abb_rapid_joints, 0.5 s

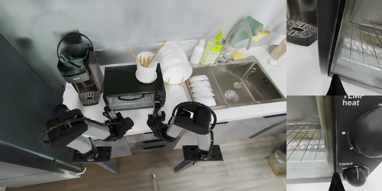R joints 67 112 27 60 63 23, 266 -55 73, 98 5 -19, 5 -100 -1, 0. L joints -60 84 15 12 -68 -66, 239 205 69, 91 28 -32, 35 -92 18, 0. Camera -181 11 899, 54 1 -84, -1 -100 -1
T_ROB_R: MoveAbsJ [67.5,112.0,26.8,60.0,62.6,23.3], vmax, fine, tool0;
T_ROB_R: g_MoveTo 0.0;
T_ROB_L: MoveAbsJ [-60.5,84.5,14.7,12.5,-67.9,-66.2], vmax, fine, tool0;
T_ROB_L: g_MoveTo 0.0;

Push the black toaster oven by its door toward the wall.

T_ROB_R: MoveAbsJ [67.8,111.3,26.5,60.3,61.9,23.2], vmax, fine, tool0;
T_ROB_L: MoveAbsJ [-60.6,84.6,14.9,14.4,-68.2,-65.9], vmax, fine, tool0;
